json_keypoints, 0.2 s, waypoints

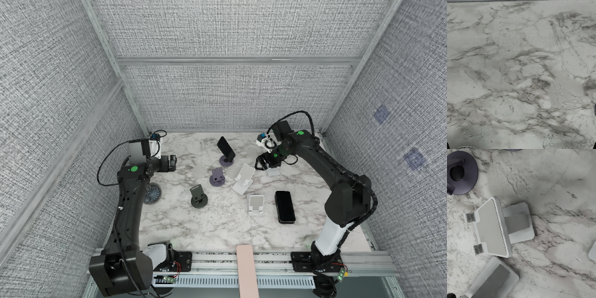R 370 -116 174, 20 39 -90, 58 -78 -21, 98. L 338 329 247, 73 -5 -68, -6 -100 1, 98. Camera -127 67 876, 64 1 -77, 0 -100 -1
{"right": {"points": [346.5, -162.1, 282.0, 335.4, -69.5, 186.3, 404.4, -161.9, 161.6]}, "left": {"points": [250.3, 334.4, 328.7, 334.5, 270.1, 247.3, 341.1, 387.5, 246.4]}}

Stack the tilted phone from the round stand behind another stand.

{"right": {"points": [378.6, -144.7, 286.8, 367.6, -39.0, 205.4, 457.5, -112.8, 183.6]}, "left": {"points": [250.1, 334.4, 328.8, 334.2, 269.8, 247.3, 340.9, 387.8, 246.3]}}
